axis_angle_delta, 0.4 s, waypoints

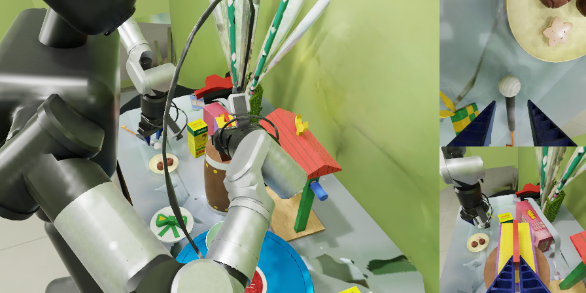R 322 48 300, -6 92 -39, 100 6 0, 7. L 114 363 33, -11 12 -99, -76 -65 1, 42. Camera 169 -611 851, 14 73 -67, 98 -19 0

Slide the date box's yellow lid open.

right position: 0.0 0.0 0.0; gripper: 0.0
left position: 5.6 -7.0 11.0; rotation: -0.72 -0.31 -0.62 14.3
